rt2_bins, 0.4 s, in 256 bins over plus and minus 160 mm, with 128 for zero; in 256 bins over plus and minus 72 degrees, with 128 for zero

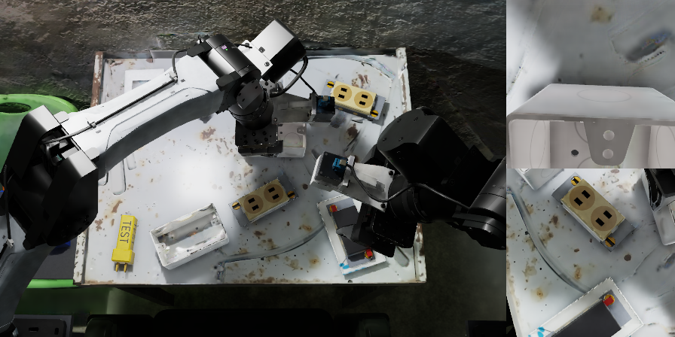R 182 -114 806, 16 51 -84, 96 -27 1, 80. L 332 -7 678, 1 -27 -96, -100 1 -1, 66. Camera -1 -8 1504, 31 4 -95, 1 -100 -3

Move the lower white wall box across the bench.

0 128 128 128 128 128 128 39 128 128 128 128 128 128 81
